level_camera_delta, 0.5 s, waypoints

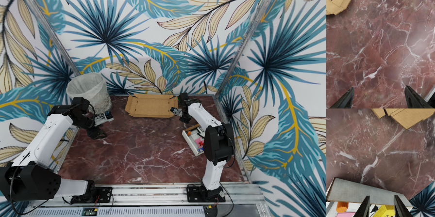R 177 697 467, 20 93 30, 45 -36 81, 35. L -333 616 327, 29 94 17, 51 0 -86, 75. Camera 798, 1 78 62, 100 -1 0

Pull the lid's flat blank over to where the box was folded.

R299491546554445488501 L500500500
